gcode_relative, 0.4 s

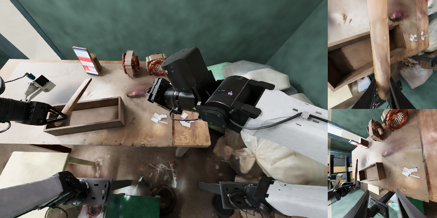R 281 40 211, 46 57 -68, -5 -75 -66, 56. L 226 365 157, 23 -43 -87, -21 -90 38, 26. Camera 53 9 563, 46 1 -89, 2 -100 0

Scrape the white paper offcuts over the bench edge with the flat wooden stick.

T1 G91 G1 X0.8 Y34.5 Z-9.0 A3.7 B0.4 C-0.2 S55.3
T2 G91 G1 X2.1 Y-46.4 Z-1.0 A-3.9 B1.2 C2.3 S0.0
